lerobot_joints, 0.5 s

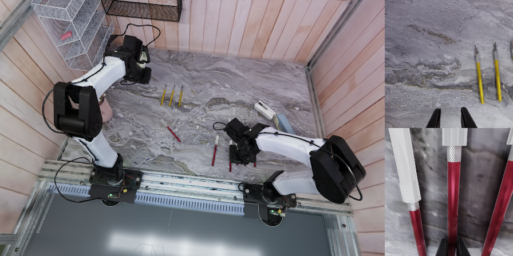R joints 46 75 33 -48 0 44, 122 -180 13, 0 1 -100, 2 -100 -1, 7. L joints -7 95 74 -41 -1 0, 405 260 142, 48 -4 -88, -11 -99 -1, 20. Camera -192 -1 850, 47 3 -88, 11 -99 2
{"right_j1.pos": 45.6, "right_j2.pos": 75.2, "right_j3.pos": 33.2, "right_j4.pos": -47.6, "right_j5.pos": 0.2, "right_j6.pos": 44.4, "right_grip.pos": 7, "left_j1.pos": -6.9, "left_j2.pos": 94.9, "left_j3.pos": 74.4, "left_j4.pos": -41.2, "left_j5.pos": -0.6, "left_j6.pos": 0.0, "left_grip.pos": 22}

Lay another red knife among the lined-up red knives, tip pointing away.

{"right_j1.pos": 45.5, "right_j2.pos": 74.0, "right_j3.pos": 32.9, "right_j4.pos": -49.0, "right_j5.pos": 0.1, "right_j6.pos": 44.8, "right_grip.pos": 23, "left_j1.pos": -6.9, "left_j2.pos": 94.9, "left_j3.pos": 74.4, "left_j4.pos": -41.2, "left_j5.pos": -0.6, "left_j6.pos": 0.0, "left_grip.pos": 23}
